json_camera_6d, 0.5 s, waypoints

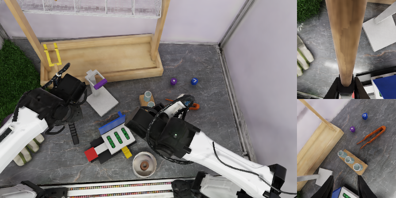R 49 38 680, 10 -39 91, 69 69 22, 39. L -288 57 714, -23 15 96, 94 -21 25, 20. Camera 865, 11 -43 -90
{"right": {"position": [0.049, 0.038, 0.680], "rotation": [0.721, -0.605, -0.337, 0.686, 0.693, 0.223], "gripper": 0.039}, "left": {"position": [-0.288, 0.057, 0.714], "rotation": [-0.242, -0.966, 0.090, 0.944, -0.213, 0.253], "gripper": 0.020}}

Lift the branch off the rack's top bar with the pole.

{"right": {"position": [-0.010, 0.054, 0.658], "rotation": [0.556, -0.607, -0.568, 0.828, 0.463, 0.315], "gripper": 0.039}, "left": {"position": [-0.285, 0.043, 0.703], "rotation": [-0.253, -0.967, 0.026, 0.942, -0.240, 0.237], "gripper": 0.000}}
